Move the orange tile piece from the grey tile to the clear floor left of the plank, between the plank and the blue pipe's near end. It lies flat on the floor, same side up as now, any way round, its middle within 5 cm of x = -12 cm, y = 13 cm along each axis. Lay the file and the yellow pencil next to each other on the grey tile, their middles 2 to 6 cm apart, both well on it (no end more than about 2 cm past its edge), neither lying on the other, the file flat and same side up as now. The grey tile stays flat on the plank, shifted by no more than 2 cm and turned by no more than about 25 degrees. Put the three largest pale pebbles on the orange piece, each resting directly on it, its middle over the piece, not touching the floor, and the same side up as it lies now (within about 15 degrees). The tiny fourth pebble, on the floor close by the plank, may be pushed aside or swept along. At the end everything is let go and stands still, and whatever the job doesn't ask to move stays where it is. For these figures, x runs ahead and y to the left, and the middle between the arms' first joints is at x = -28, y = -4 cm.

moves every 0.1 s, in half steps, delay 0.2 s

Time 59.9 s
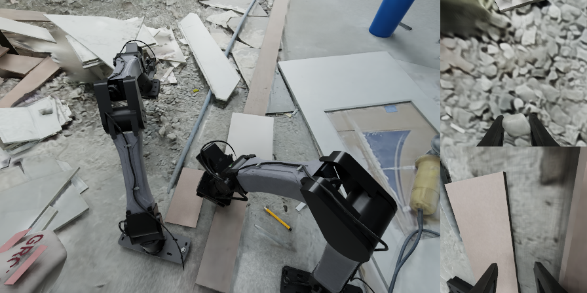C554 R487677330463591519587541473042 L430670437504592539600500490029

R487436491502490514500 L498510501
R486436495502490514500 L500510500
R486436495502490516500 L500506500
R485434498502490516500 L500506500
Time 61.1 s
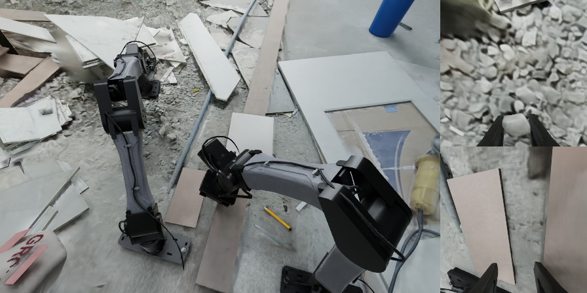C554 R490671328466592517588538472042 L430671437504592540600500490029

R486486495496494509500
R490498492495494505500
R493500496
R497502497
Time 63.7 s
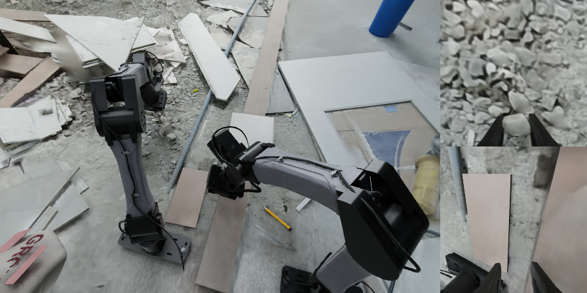C554 R495666329464592514592538490035 L439671420507594534599497488029

R566502461502462485500 L544472440513502503490
R567504459500462485500 L542472441515500502490
R565502459500462485500 L542472441515500502490
R565504459500462484500 L541476439515500502490
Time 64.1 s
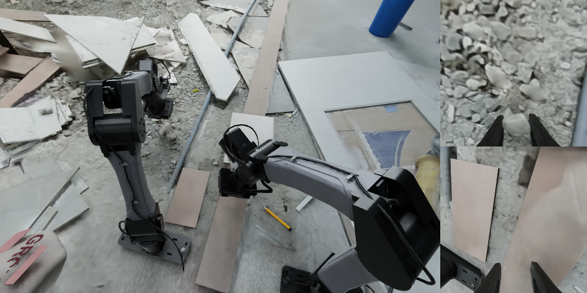C554 R503665327468594511595531505035 L447670408507594534599497486029

R565504457500462484500 L542478441515500500490
R565504457502464483500 L543482438515500500490
R567504459502464483500 L541484437513500501490
R570506462503464482500 L541486437513500501490
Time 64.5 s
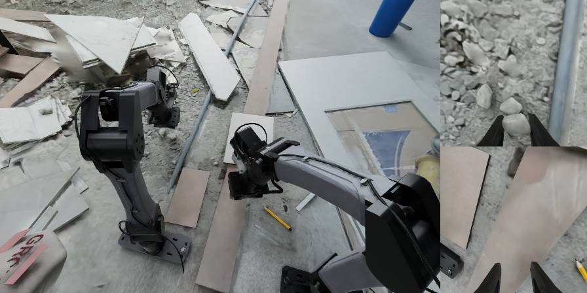C554 R511665324472596508594525522035 L454668396508593535599497484029

R573506463503464481500 L541486437513500501490
R573508463502464479500 L540488435513500501490
R573506463502464479500 L540490433513498501490
R575508463502464479500 L540490433512498499490
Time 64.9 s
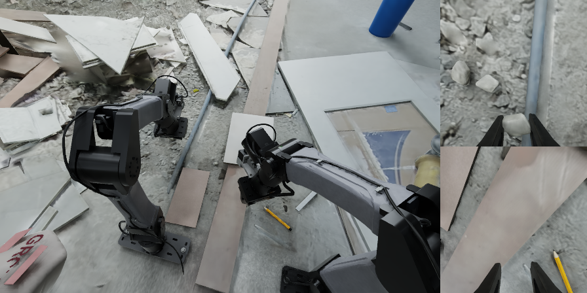C554 R518664322476597506591520537035 L462668384509593537598498482029

R577508462504464476500 L538492434510496499490
R570508462504464476500 L538494434510496499490
R563510464502464477500 L537498430508496500490
R556512468502464477500 L533500424506496500490
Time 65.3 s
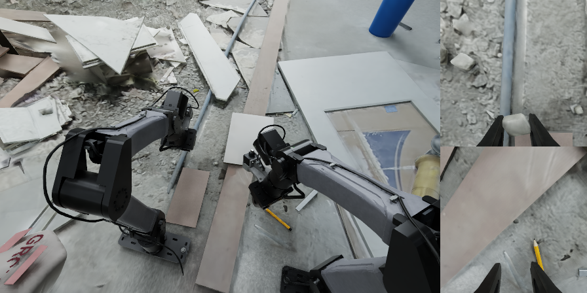C554 R527664319482598506585512552035 L470667372511591539598498479029

R550514470502464477500 L531502423504494501490
R552522469501472481500 L526514422502494501490
R556526470500478484500 L522526421501492504490
R548522472499488488500 L505526443499490504490
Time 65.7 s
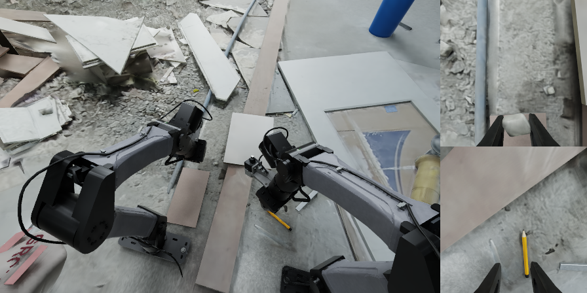C554 R532664318488599506575505566035 L479665361514590542597497476029

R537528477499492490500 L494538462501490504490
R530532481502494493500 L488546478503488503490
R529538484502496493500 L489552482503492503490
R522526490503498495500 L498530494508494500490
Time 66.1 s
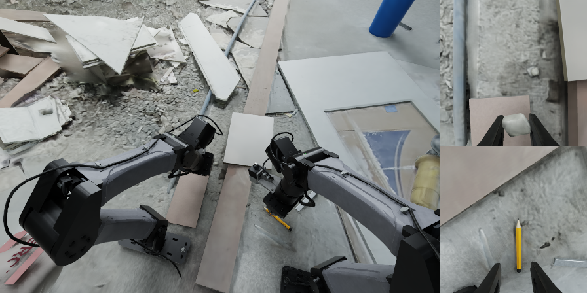C554 R537668315492600504571503570035 L482670352512591540597497476029

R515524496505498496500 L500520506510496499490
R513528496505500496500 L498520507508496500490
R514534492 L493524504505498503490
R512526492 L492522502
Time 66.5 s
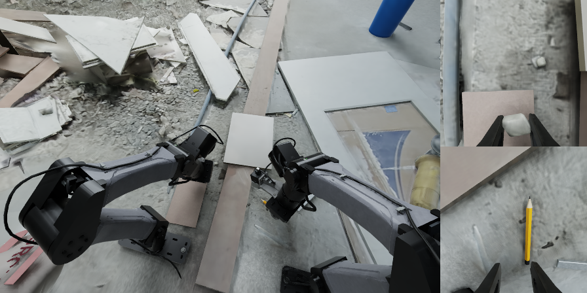C554 R539671314492600504570503571035 L482674350511591540598498478029

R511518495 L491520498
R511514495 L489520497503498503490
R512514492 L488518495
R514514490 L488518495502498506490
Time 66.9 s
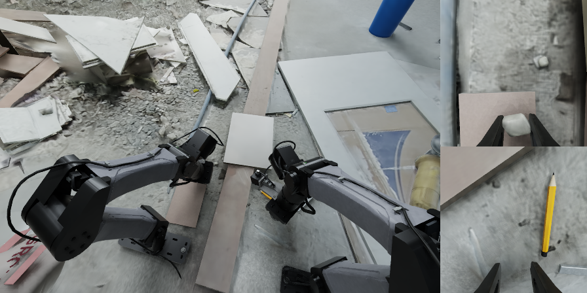C554 R539673314492600505570502571035 L482676350511591540598498479029

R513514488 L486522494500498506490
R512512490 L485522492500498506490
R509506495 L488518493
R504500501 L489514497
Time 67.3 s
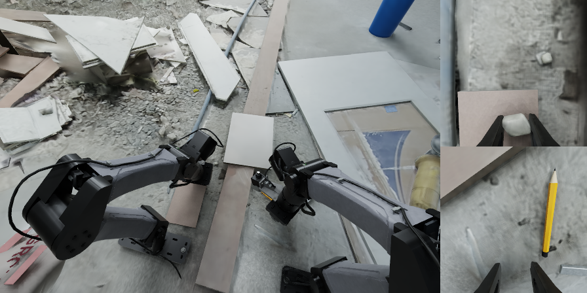C554 R540675313493600504570502571035 L481678349510592539598499479029

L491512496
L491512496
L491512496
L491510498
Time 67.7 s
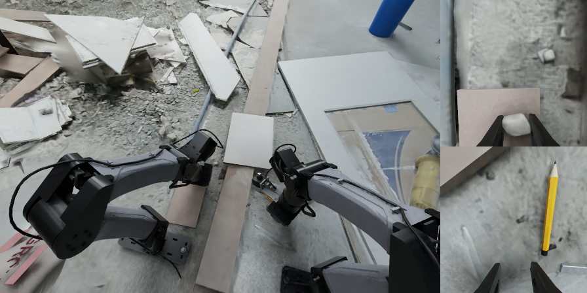C554 R541675313495600504571501571035 L481678349509592538598499479029

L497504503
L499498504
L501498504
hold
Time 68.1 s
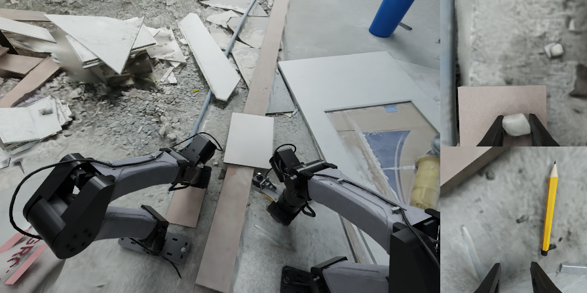C554 R541675313495600505571501571035 L480680348507592539598501480029

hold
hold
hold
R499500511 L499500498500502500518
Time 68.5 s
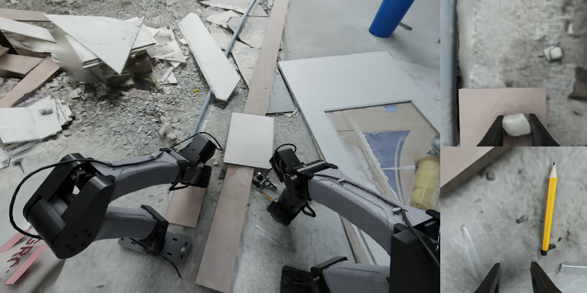C554 R541675313494600505571500571035 L480680349507591540598501480029

R498500521 L499500498500502500518
R497500540 L499498498500500500515
R495500555
R491498571 L500476500
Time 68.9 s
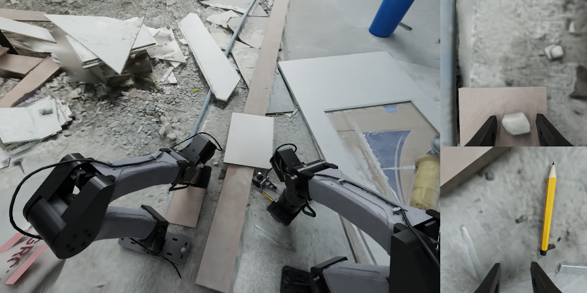C554 R541675314495600505570501571035 L479680348507592540598501480045

R491496573502498501500 L500456500
R491496565 L499430502
R493498556 L498410509
R494500537 L489422520494492500505
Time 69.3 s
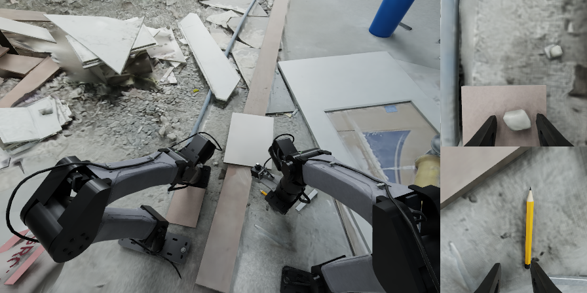C554 R540675322495600505571500571035 L479678348508591540598501480045

R496502524 L475444523486484502505
R497502513 L461474532477472500500
R497502513 L461494538472468497500
R497502513 L463502546471462493500
